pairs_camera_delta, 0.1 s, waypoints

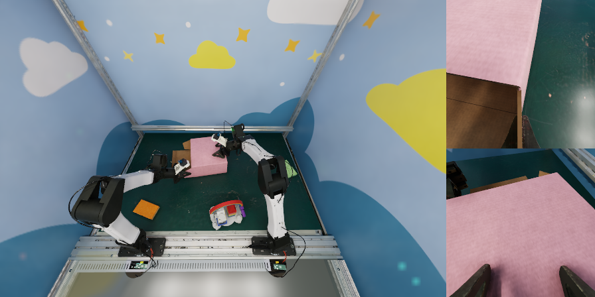R -45 9 851, -83 22 51, 18 -76 63, 69. L -202 147 823, 77 11 63, 37 73 -58, 3. Camera 800, 2 -63 -78

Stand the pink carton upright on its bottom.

R: position x=+0 y=+8 z=+7 rotation rx=-0.5 ry=+2.0 rz=-0.2 grip=+1 | L: position x=+6 y=-7 z=-5 rotation rx=+2.9 ry=-11.9 rz=-16.4 grip=-3
